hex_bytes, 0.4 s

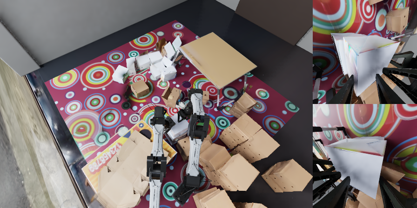R 183 1038 486, -32 90 -31, 80 43 42, 65. L 109 1037 441, 56 79 24, 64 -60 49, 48. Camera 1260, 0 86 51, 100 0 0

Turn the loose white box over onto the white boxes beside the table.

7F984A79D8008008004E67F57C379880080080079B
